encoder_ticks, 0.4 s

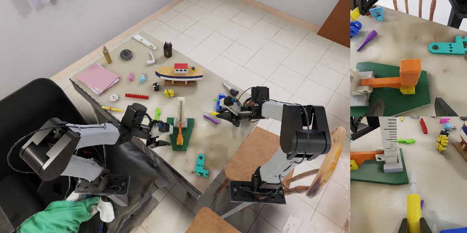R joints 0 95 45 -16 -59 -70, 309 -164 87, 20 86 -47, 98 -17 11, 14. L joints -34 77 24 10 42 42, 185 48 82, 7 -86 -51, -99 0 -14, 57. Camera -189 0 857, 53 3 -85, 5 -100 -1
2051,3133,2555,1867,1372,1249,14,1660,2925,2318,2163,2526,2523,57

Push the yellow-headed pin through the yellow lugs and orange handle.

2116,3105,2448,1935,1401,1284,0,1659,2920,2326,2167,2533,2521,58
